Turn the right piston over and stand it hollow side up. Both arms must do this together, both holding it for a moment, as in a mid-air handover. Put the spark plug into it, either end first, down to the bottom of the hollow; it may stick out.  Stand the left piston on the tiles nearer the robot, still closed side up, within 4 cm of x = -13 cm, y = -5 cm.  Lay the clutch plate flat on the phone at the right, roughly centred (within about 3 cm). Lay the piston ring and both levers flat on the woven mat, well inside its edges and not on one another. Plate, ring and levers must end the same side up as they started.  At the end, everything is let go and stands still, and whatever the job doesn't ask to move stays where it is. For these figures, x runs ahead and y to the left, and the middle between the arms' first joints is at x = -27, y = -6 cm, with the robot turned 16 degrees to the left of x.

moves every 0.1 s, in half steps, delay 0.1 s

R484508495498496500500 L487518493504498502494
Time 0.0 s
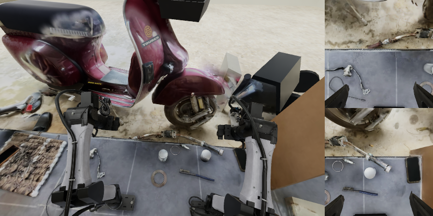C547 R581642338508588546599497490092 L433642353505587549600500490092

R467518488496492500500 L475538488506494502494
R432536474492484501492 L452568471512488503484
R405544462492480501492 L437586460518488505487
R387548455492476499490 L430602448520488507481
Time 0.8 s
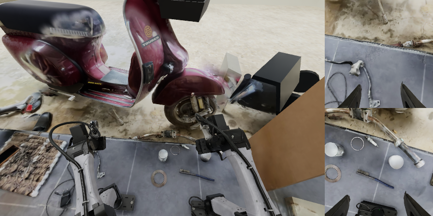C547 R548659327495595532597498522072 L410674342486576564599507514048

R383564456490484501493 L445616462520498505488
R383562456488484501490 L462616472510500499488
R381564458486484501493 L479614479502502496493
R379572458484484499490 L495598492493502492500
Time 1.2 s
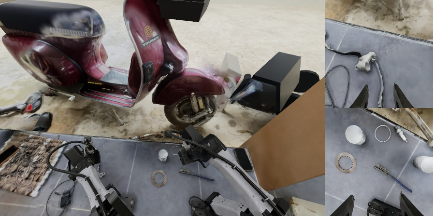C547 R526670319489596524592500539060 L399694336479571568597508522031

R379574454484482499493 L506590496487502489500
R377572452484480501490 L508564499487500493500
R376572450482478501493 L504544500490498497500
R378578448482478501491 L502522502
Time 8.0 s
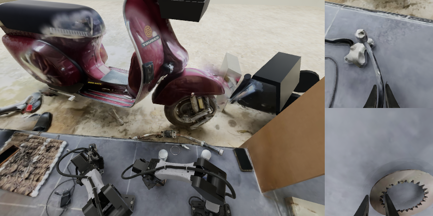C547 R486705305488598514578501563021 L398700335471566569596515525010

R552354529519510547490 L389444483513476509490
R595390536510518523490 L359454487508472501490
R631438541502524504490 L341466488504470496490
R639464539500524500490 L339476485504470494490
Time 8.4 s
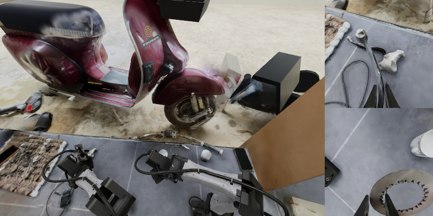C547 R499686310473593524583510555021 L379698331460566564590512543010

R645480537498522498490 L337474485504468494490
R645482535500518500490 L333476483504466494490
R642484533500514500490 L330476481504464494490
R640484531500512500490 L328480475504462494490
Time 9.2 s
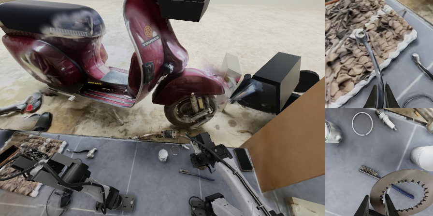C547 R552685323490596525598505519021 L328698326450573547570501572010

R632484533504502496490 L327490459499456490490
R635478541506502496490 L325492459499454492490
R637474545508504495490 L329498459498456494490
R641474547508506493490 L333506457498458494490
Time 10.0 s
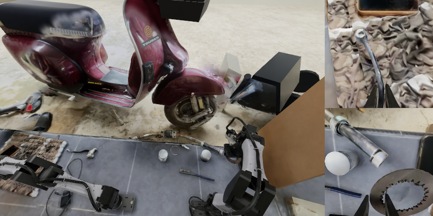C547 R601687334500598520600501496020 L285708319448582525540497592010

R641514541499514488490 L482542477494488498490
R629544536493516488490 L483530481496492498490
R583574519486510493490 L487534483496494498490
R548586505482506495490 L489540485496494496490
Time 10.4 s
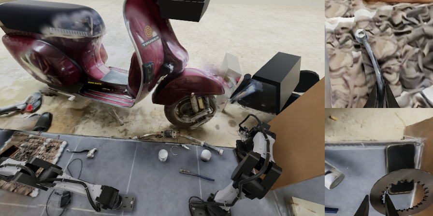C547 R620696340505599515599497488020 L285714318450584522537498593010

R526572498484504495490 L491538485496494496490
R512568493486504497490 L493540484496496496490
R505554490486504501490 L493538484496496496490
R497540490488502505490 L493538484496496496490
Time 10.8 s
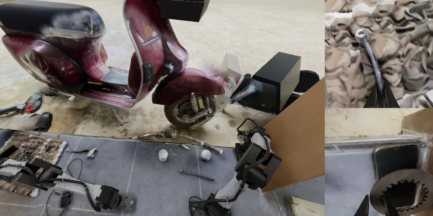C547 R623709340506600506599495486020 L285714318450584522537497593010

R496532494492500507490 L493538484496496494490
R496528494492500507490 L493538484496496494490
R496528494494500506490 L493538484496496494490
R496526496494500506490 L497538484496496494490
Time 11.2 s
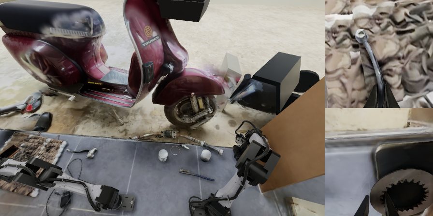C547 R623715338503600500599497486020 L285714318450584522537498593010

R496516498 L497538484496496494490
R494516498 L497538484496496494490
R494516498 L497538484496496494490
R494516498 L497538484496496494490
R494516498496500506490 L497538484496496494490
R494516498496500506490 L501536484496496494490
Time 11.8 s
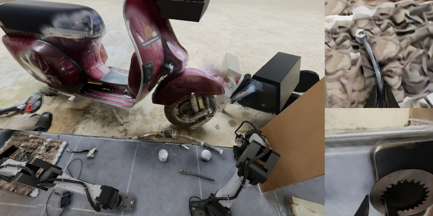C547 R623715338503600500599497486020 L284714318449583522536498593010

R494516498 L505536488496496494490
R494516498 L505536488496496494490
R494516498 L505536488496496494490
R494516498 L505536488496496494490
R494516498 L505536488495498492490
R494516498 L505536488495498492490
R494516498 L505536488496498494490
R494516498 L505536490496498494490
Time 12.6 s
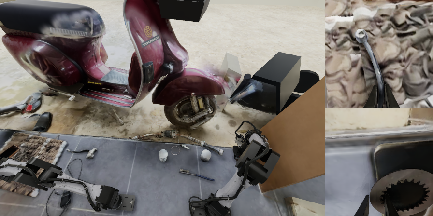C547 R623715338503600500599497485020 L284715318449583522536498593010

R494516498 L507536489496498494490
R496510498498498504514 L505526492496498494514
R496504500498500502506 L503518492498498496505
R498498500500500502516 L502506494498500498514
R500492500500500500509 L502498500500500498507
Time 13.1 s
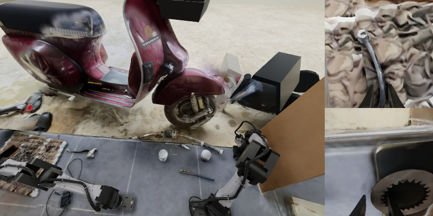C547 R622715339504600500599496486031 L283714317449583520535499594020

R504448504511500491506 L498454500502500506505
R507402508523500480500 L494410502505502516500
R507352514536500470500 L517372513507496522500
R507318520548500463500 L542336525510492525500
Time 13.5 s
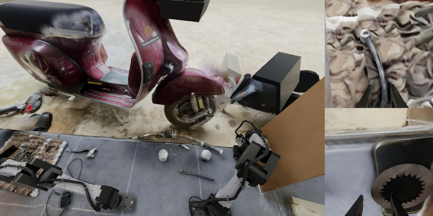C547 R623706339510599506598491485037 L284714316448583520535499594025

R467332516544492471505 L581342545511482521500
R425364511535484482505 L610370563511476515500
R378416508520474497508 L637420565510470503505
R354452502509468507506 L642454559510464497505
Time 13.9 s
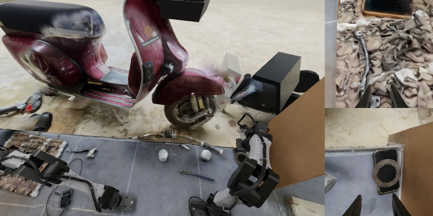C547 R614683341523594526597479490044 L301697326442579520528497596027

R344474500505468514509 L640462549512460497505
R342480500505468516506 L635454543512458499500
R342476500507470516508 L631444543512458503500
R342476498507470518506 L633444543512456503500
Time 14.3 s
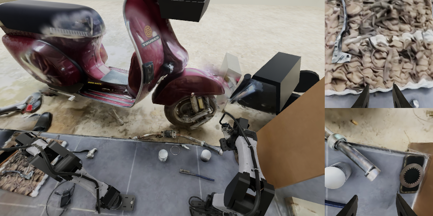C547 R588682342512595528598484512054 L325697337446583513513493599031

R341476496505472520509 L635452543512456501500
R341480494503472520506 L635458541514454501500
R341480494503474520508 L633468539514454501506
R341478494501474520506 L631476539516452503506
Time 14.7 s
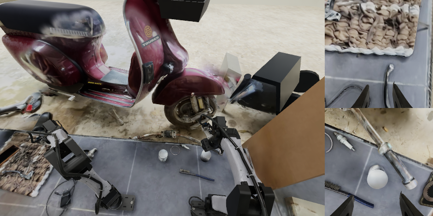C547 R561681343500596529594490532065 L350694347449586506497492600034

R345476492501476520509 L598512526509458507500
R344474498501476522506 L567546512501462512500
R342472504501476522509 L530564492493470513500
R340470509501474522506 L507576486489478513500
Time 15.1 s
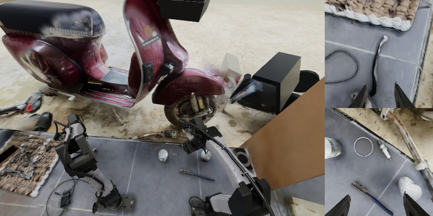C547 R536681341489596526587497549076 L365701353447585499482491598036

R340472509501474522508 L499562482489484511500
R340474509501474522506 L499540482491490509500
R362504505497478514507 L497514488495494508500
R384530504494482506500 L499500490496498506500
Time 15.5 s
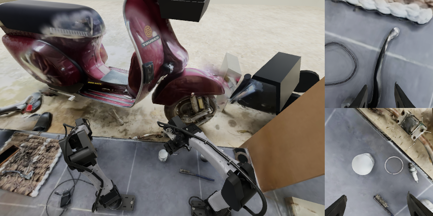C547 R510681342478595523577502563086 L364711352446584492476494597036

R432550502494492498500 L499496492496498506500
R466556504495500492500 L501496492
R488540505498504494500 L501496492
R500536502497504492500 L501496492
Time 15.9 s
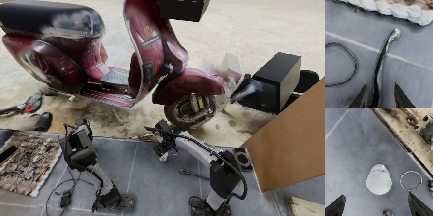C547 R501691342481596518575502566088 L364710352445583491476495597036

R502522500 L502496494
R502506500 L502496494
L502496494
L502496494
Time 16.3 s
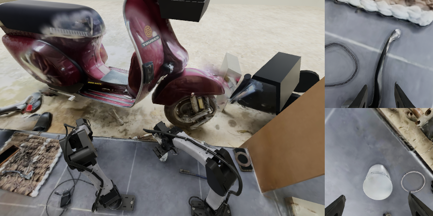C547 R502694342484597517576501565088 L364710351445583490476495597036

R498496500 L502498494
L502496496
L502496496
R498496500 L502496496
R498496500 L502496496
L502496496
L500494498
L500494498
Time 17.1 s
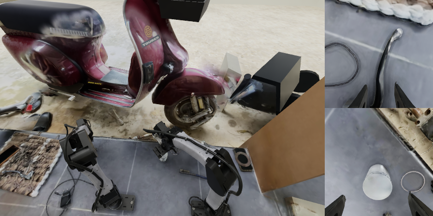C547 R502694342484597518576501565088 L365711351444582489476496597036

L500494500
L500494500
L500492502
L500492502
L500492502
L498492502
L498492500
L498492500
L498492500
L498494500
L498494500
L498494500
L498494500
R496510502 L492506501500504502500
R494524502 L484518503500508504500
R496538498 L488530497494508500500
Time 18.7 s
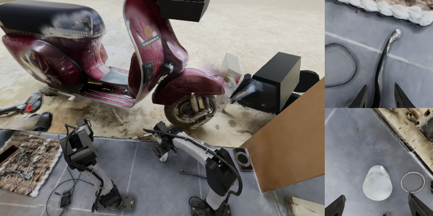C547 R501694343482596520576501565088 L364711352442581492477493597036

R503554490496500494500 L495538488488506495500
R509566485489502489500 L501546484486504493500
R511570485487502487500 L503550482485502491500
R513574485487502485500 L503550482485502491500
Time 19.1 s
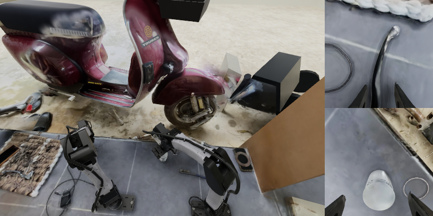C547 R500700343483597518576501565088 L364716352443582491479497598036

R515572485487502485500 L503548482485502491500
R515562487489502487500 L501546484485502491500
R515552489491502487500 L505550482485502491500
R513538491493502490460 L505548484487502489463
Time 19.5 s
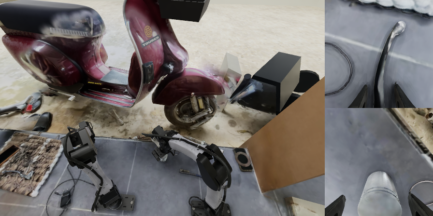C547 R500707342487598514576501565088 L363718351442581488479500598036

R511530491495500492460 L509548485489502487463
R511524491495500492460 L511546485489502485485
R511524491496500494460 L513546487491502485486
R509524491496500494460 L513546487491502485486
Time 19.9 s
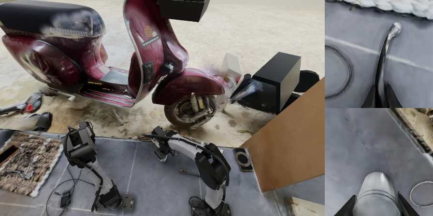C547 R500707342488598514576500565056 L362718351441580488479500598015

R509524491496500494460 L513546487491502485490
R509524491496500494490 L513546487491502485490
R509524491496500494490 L513546487491502485490
R509524491496500494490 L513548487491502483490
R509524491496500494490 L513546487491502485490
R511524491496500494490 L513546487491502485490
R509524491496500494490 L513546487491502485490
R509524491496500494490 L513546487491502485490
R509524491496500494490 L513546487491502485490
R506494496502500500490 L509518491497502490490
R502466500508500505490 L506488496506502496490
R504436476515494513490 L496438504516500505490
R509404453521490519490 L489386511529500516490
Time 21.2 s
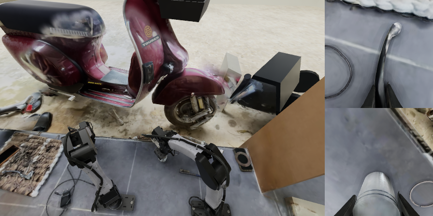C547 R501707341487598515576500565056 L363717350442580488479499598015

R518414415521482517490 L441360516532508522490
R527442388517478511490 L402360510530516522490
R536488377506476504490 L363412493511528511490
R539508385504478500490 L345450490496540502490
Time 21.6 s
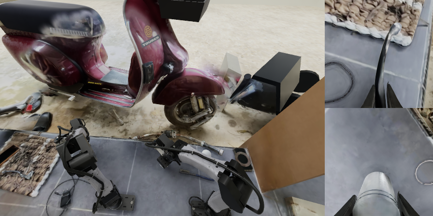C547 R505698323479596519568500574056 L351700350434575501482483597015

R529520422504484496490 L336468499490550501490
R517526453503490492490 L336488505486556497490
R509528483503498490490 L340496507486558495490
R510530495499502488490 L338490507488560497490
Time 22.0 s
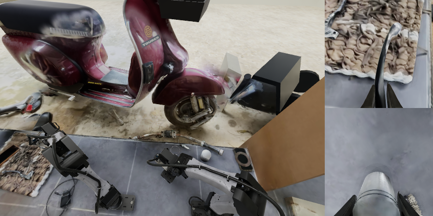C547 R509704311482597517561497579056 L324700346437577508499489599015

R510532501497502488490 L338488505490558499490
R512532499495502486490 L338490505492556503490
R512528499495502488490 L368510507492548503490
R510524499495502490490 L396530509490542501490
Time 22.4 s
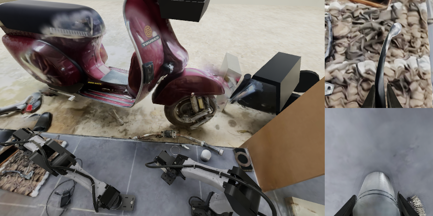C547 R510708311488598514561496579056 L298703343442580516520495598014

R510524499495502490490 L441542512492530501490
R510522499495502490490 L467542516494520502490
R512522497495502490490 L485528517498512502490
R512522497497502490490 L485514517502508502490
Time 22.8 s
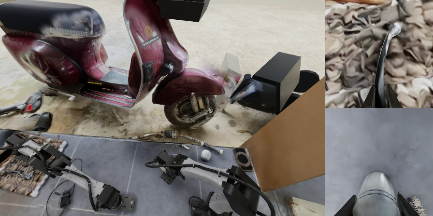C547 R510708311488598514561496579056 L293712342446583515528500596014

R512522497497502490490 L491526515502508498490
R514522497497502490490 L495536512500508496490
R514522497497502490490 L499542512500508494490
R514522497497502490490 L503550510499508492490
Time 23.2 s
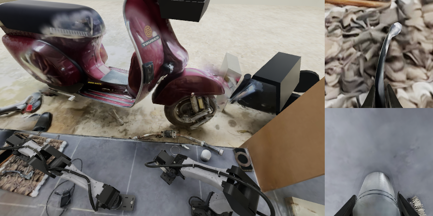C547 R510708311488598514561496579056 L292713342446582516528500596014

R512522497497502490490 L505550508499508492490
R514522497497502490490 L507548508499508492490
R514522497497502490490 L509548507497508490490
R514522497497502490490 L510548505497506490490
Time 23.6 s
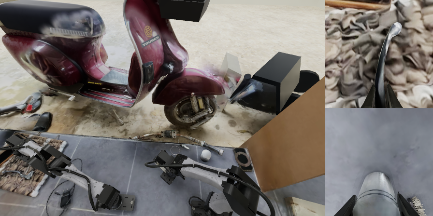C547 R510708311488598514561496579056 L291713342445582516528500596014

R514522497497502490490 L509546507497508490490
R514522497497502490490 L510548505497508490490
R514522497497502490490 L509546507497508490490
R514522497497502490490 L510546505497508490490
R514522497497502490490 L511546507497508490490
R514522497497502490490 L510548505497508490490
R514522497497502490490 L510546505497508490490
R514522497497502490490 L510546505497508490490
R514522497497502490490 L510546505497506490490
R514522497497502490490 L510546505497506490490
R514522497497502490490 L510546505497508490490
R514522497497502490490 L510546505497508490490
R514522497497502490490 L511546507497508490490
R514522497497502490490 L510548505497506490490
R514522497497502490490 L510546505497506490490
R512522497497502490490 L511546507497508490490
R514522497497502490490 L511548507497508490490
R514522497497502490490 L510546505497506490490
R514522497497502490490 L510546505497506490490
R514522497497502490490 L510546505497506490490
R514522497497502490490 L510548505497506490490
R510516497497502492514 L511536513499504492490
R508512497498500494507 L511522519500502496490
R504504500500500496522 L512514523500502498490
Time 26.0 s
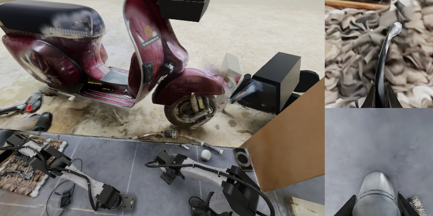C547 R510710311490599513561496579065 L291713343445582516528501596014

R498486502502500504514 L512506525500500500490
R490440507513500519511 L510508523502502498506
R485398513526500536500 L509508519
R516378529530488532500 L507506516502502498514
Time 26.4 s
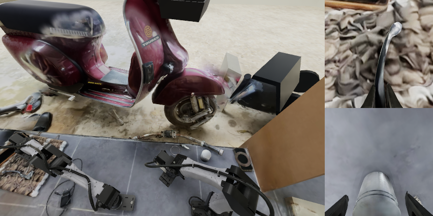C547 R509704311482597518561496579080 L291713344444581514527502596015

R555388538527478516500 L507502514502502498507
R598426554517462489500 L505478514504502502511
R613438567517448477500 L503452516508504503505
R619446570516438471500 L509400519513504513500
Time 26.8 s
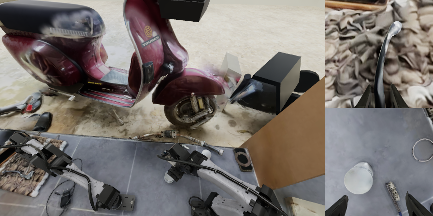C547 R524692318482595524555490583080 L291713344443581513526503596029

R623448568516430467500 L514348525518504525500
R625452570516426463500 L559340546535512520509
R629456570513426461500 L598348564551520513509
R633460569511428459500 L637392575558528498513
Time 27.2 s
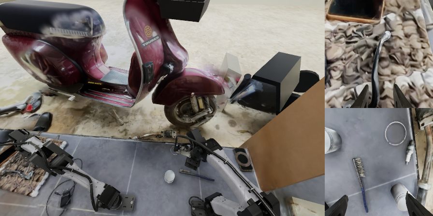C547 R545686329492597524529479593080 L299698348438575523530495595037

R639462569511428457500 L654430580559532490509
R624488560503434456500 L664456579561534484513
R609512549497438456500 L667460577561536482509
R570540529488454465500 L669452571559536478512
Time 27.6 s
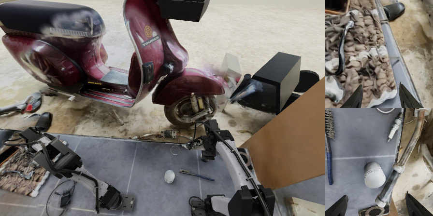C547 R565685339504597525498475597080 L323693359446567552543469585054

R541556513480472473500 L671444565554536474508
R522552501481486483500 L672442559550536471512
R516546493485494487500 L674444555544538469508
R511524491491496493500 L676446551542538469511
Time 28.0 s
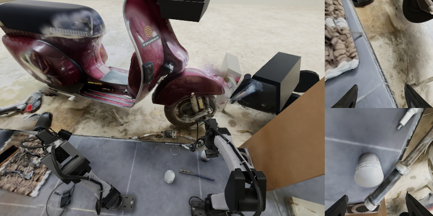C547 R570693342512598517486484598080 L349690367465559573549445568069

R508510493496496494500 L675448547540538469507
R506504496 L669452537536536470510
R504504496 L660454531534534470507
R504504494 L636458525530530474507
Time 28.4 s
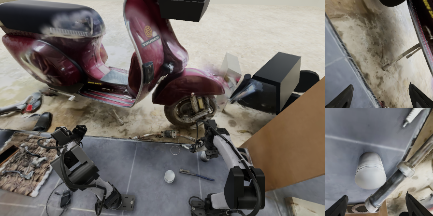C547 R570694342513598517485485598080 L376686374486548586551429548082

R504504494 L617462518526526474500
R502504494 L587470512519520479500
R502504494 L567472508515516483500
R502504496 L544472505513512489500
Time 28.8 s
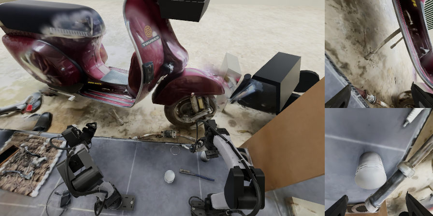C547 R570694342513598517485485598080 L390684377499542591548420537085

R502504496 L534472502512510493500
R502504496 L524474500510508495500
R502504496 L520474499508506497500
R502504494 L516474499508506499500
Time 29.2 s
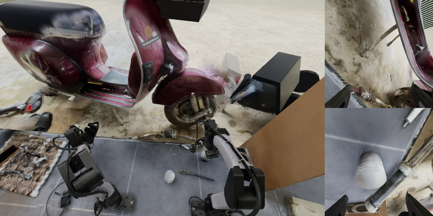C547 R570694342513598517485485598080 L392684377501540592545418535085

R502504496 L516476499508506501500
R502502496 L514476499508506501500
L514476499508506501500
L512476499508506501500
